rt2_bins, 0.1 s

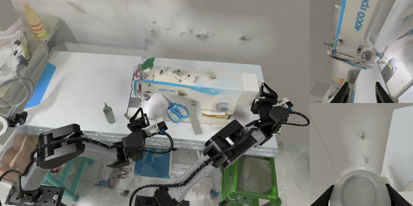R 485 -629 137, 100 8 1, 1 4 -100, 75. L 338 -137 108, 100 0 -1, -1 -36 -93, 42. Camera -164 -241 931, 56 6 -83, 10 -99 0

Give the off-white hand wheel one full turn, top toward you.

0 128 128 128 128 128 128 74 128 128 128 128 128 128 140
